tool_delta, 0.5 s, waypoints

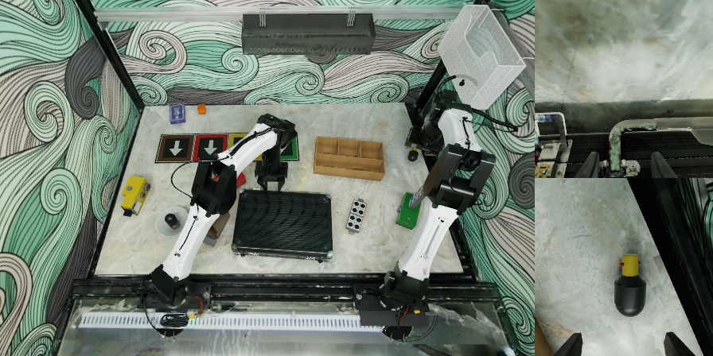R 511 813 606, 10 97 22, 91 1 -42, 57. L 4 842 470, 2 96 -29, 100 -4 -9, 36. Camera 888, -1 85 52, 100 2 0

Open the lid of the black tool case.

R500500500500500500499 L501495504500498501499
